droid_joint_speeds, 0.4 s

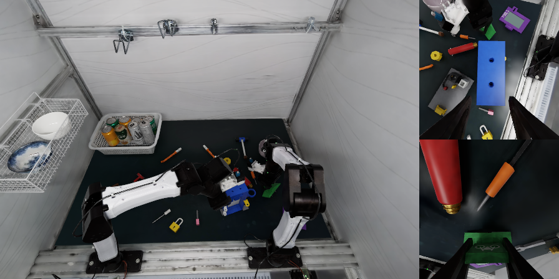R joints -5 101 66 -57 2 -49, 293 -333 40, -5 -5 -100, 71 -71 0, 48. L joints -67 105 95 -51 2 5, 179 -117 181, 16 -48 -86, -95 -31 0, 60. Camera -138 -58 879, 65 -1 -76, -2 -100 -1

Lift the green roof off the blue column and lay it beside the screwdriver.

[0.00, -0.01, -0.02, 0.01, 0.00, 0.00, 0.51, 0.00, 0.00, 0.00, 0.00, 0.00, 0.00, 0.32]
